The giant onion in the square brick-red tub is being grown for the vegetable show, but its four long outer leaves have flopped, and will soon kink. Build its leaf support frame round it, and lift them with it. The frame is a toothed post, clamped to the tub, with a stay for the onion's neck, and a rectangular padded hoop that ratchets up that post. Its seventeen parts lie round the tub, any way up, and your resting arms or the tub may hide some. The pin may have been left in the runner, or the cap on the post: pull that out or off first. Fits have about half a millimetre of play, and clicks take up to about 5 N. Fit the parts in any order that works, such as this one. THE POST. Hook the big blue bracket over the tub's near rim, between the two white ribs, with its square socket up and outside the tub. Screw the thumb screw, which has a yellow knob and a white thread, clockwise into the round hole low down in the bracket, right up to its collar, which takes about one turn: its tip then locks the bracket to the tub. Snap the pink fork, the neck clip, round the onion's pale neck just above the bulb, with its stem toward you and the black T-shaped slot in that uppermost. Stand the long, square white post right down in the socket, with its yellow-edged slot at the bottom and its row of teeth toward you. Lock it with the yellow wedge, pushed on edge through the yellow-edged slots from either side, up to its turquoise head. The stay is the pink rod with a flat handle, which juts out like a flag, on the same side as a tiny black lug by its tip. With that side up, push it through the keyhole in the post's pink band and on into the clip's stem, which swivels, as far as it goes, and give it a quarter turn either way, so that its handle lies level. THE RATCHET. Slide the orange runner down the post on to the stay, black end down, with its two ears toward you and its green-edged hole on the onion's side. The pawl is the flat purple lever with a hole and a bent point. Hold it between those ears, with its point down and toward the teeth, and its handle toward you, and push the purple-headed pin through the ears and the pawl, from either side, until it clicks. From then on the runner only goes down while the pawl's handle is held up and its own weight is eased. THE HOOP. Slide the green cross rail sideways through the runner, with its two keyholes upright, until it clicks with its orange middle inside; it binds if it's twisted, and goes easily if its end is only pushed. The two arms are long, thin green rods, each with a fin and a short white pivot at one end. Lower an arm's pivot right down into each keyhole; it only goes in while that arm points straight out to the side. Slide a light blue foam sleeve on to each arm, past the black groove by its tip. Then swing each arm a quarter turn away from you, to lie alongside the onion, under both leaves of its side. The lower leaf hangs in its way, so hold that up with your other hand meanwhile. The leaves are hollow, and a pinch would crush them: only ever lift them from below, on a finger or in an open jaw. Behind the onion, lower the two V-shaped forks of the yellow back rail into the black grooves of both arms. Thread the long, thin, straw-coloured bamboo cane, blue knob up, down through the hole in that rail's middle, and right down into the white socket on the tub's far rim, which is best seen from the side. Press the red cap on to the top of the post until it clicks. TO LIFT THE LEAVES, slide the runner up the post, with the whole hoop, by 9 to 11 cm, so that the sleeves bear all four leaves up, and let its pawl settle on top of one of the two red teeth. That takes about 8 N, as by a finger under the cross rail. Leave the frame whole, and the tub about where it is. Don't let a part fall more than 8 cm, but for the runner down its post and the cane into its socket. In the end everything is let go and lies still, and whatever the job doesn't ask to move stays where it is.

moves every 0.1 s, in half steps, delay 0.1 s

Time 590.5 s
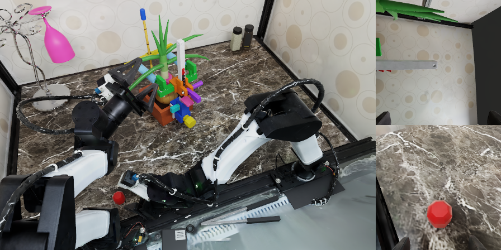C551 R456670323415549519522500598060 L475601378558470575469406486094

R465520515
R476510513
R482508509
R485510507
R480512508
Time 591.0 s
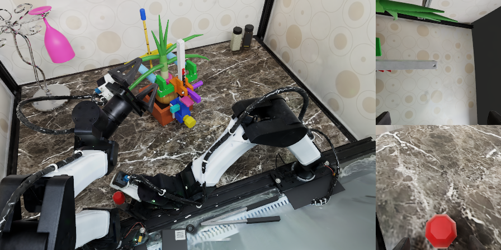C551 R451672324415549519522501598060 L475601378558470575469406486094

R484512509
R487512508
R487510508
R485512507
R488512509
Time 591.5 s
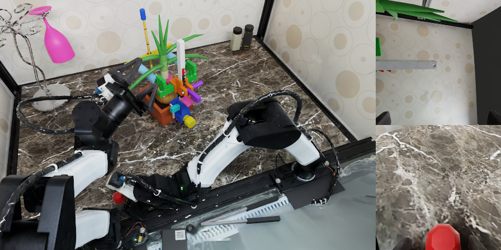C551 R448673325415549519522501598060 L475601378558470575469406486094

R493510508
R497508508
R498506506501498498481
R500508506501498496481
R500508506501498496490
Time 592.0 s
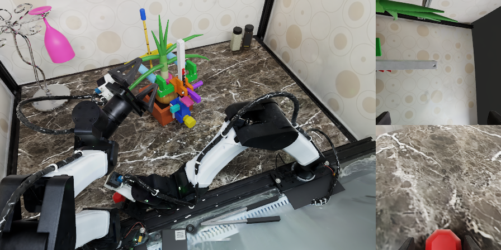C551 R447674325415549519522501598041 L475601378558470575469406486094

R500506506
R501506504
R501506503
R503504499501500498460
R503504499501500498460
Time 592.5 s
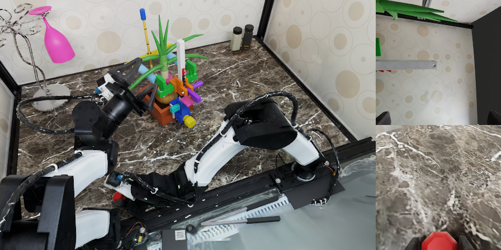C551 R447674326415549518521500598032 L475601378558470575469406486094

R502502501501500498470
R502502501501500498470
R502502501500500500470
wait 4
R523490502
R543480504
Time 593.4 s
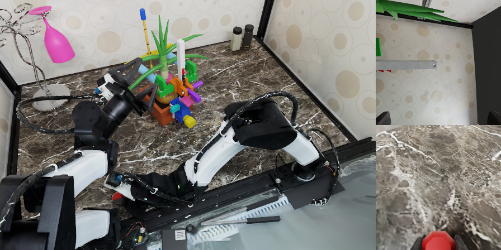C551 R447674326415549518521501598032 L475601378558470575469406486094

R565470514
R574460526
R576452531
R574446530
R571440533499500508490
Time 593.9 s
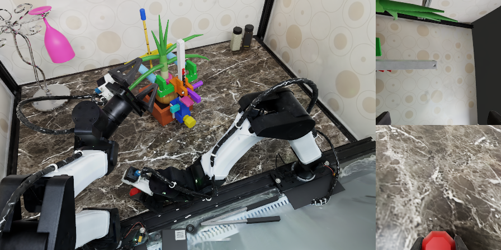C551 R463674330418554519521498598032 L475601377559470575469406486094

R546440525498500512490
R537434521497502514490
R535432521497502514490
R546428527498504512490
R548426532498504512490
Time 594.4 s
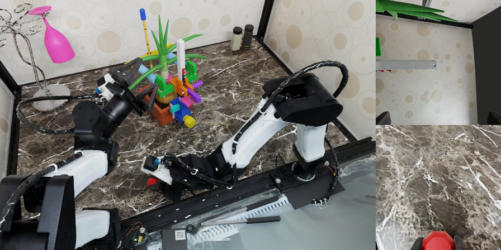C551 R474667336418553520522498598032 L475601377559470575469406486094

R546422533497506508490
R541422533498508506490
R538420532499508504490
R539424533499510502490
R546410544501514498490
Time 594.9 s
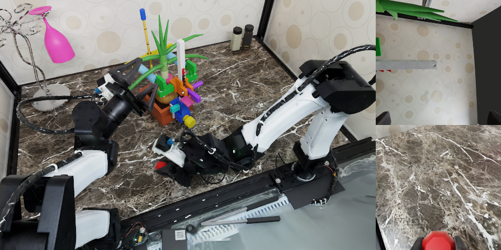C551 R480652342416549522525500597032 L475601377559470575469406486094

R552392552501518496490
R550368562501524498490
R547354567499526502490
R548362574499530497490
R553376580500530494490
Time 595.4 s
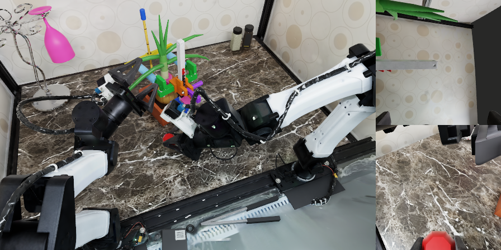C551 R487627352418548531536500593031 L475601377559470575469406486094

R551382584500532494490
R553384586500532494490
R548380587499534496490
R544378587499534496490
R536388591499534496490
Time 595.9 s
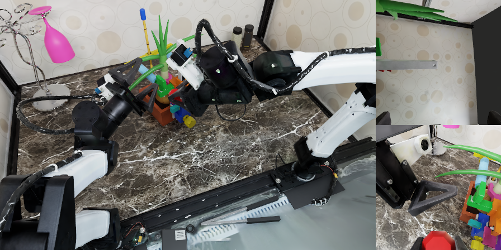C551 R492601369425548546553501585031 L475601377559470575469406486094

R531406593499536491490
R526436590499532491490
R522452584498530493490
R519468572498526493490
R512470570499524496490
